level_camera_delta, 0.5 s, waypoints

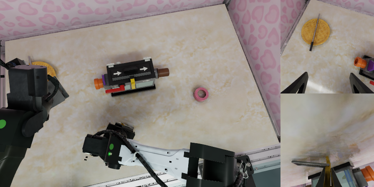R -76 732 75, -3 85 52, -92 -23 33, 10. L -285 529 158, -32 80 51, 84 -1 54, 70. Camera 767, 0 96 28, 100 0 0

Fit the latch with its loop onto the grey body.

R507505495500499497490 L500500500500500500499
